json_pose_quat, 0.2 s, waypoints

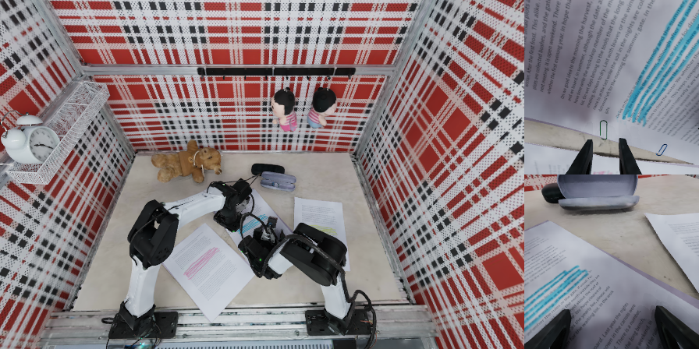R 318 -108 13, 88 -23 -42, -26 -97 -1, 79. L 322 50 37, 3 0 -100, -53 -84 -2, 25. Camera -112 -52 899, 63 -2 -78, -2 -100 1
{"right": {"position": [0.318, -0.108, 0.013], "rotation": [0.067, 0.835, -0.112, 0.535], "gripper": 0.079}, "left": {"position": [0.322, 0.050, 0.037], "rotation": [0.004, -0.960, 0.279, -0.014], "gripper": 0.025}}

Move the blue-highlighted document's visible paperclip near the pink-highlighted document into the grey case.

{"right": {"position": [0.312, -0.106, -0.001], "rotation": [0.062, 0.854, -0.101, 0.506], "gripper": 0.078}, "left": {"position": [0.315, 0.054, 0.039], "rotation": [0.003, -0.960, 0.280, 0.003]}}
